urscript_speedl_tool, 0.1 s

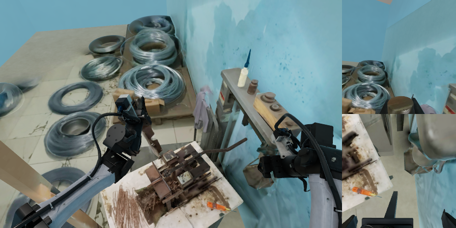R 330 567 303, -3 89 46, 100 1 5, 92. L -130 427 501, 10 -29 95, 97 -19 -16, 21. Camera 865, -2 71 71, 100 3 0

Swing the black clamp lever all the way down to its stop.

speedl(in_tool([0.000, 0.000, 0.000, 0.00, 0.00, 0.00]), a=5) # right
rq_move(0) # right
speedl(in_tool([0.032, 0.057, -0.031, -0.05, 0.15, 0.23]), a=5) # left
rq_move(255) # left
